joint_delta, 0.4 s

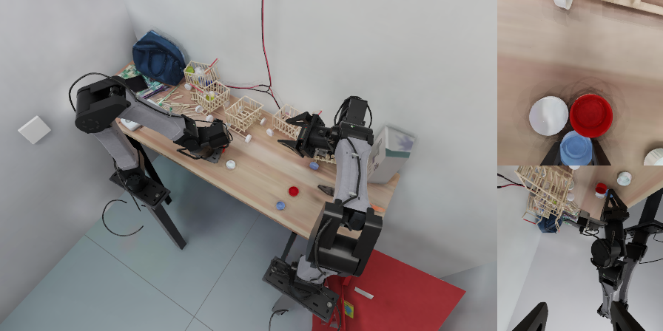R joints 15 87 76 -48 -59 102, 289 -78 265, 2 90 -43, -93 -13 -33, 59. L joints -44 87 37 -22 -20 -51, 242 168 15, 43 7 -90, 17 -99 0, 27. Camera -186 -247 907, 44 27 -86, 53 -85 0

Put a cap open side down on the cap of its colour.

R500500500500500500501 L465422487647511432489
